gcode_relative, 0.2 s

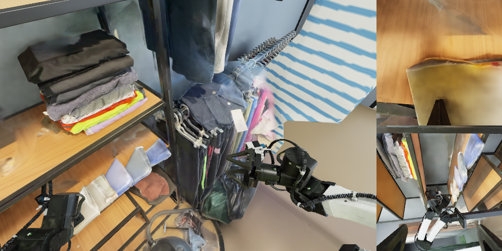R 268 -90 216, 31 94 -15, -7 -14 -99, 90. L 164 486 54, 39 53 -75, 74 -66 -9, 0. Camera -4 51 727, 66 -1 -75, -2 -100 0

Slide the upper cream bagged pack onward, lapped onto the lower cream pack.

T1 G91 G1 X0.0 Y0.0 Z0.0 A0.0 B0.0 C0.0 S90.9
T2 G91 G1 X3.3 Y-5.5 Z3.5 A-0.1 B-0.2 C0.2 S0.0
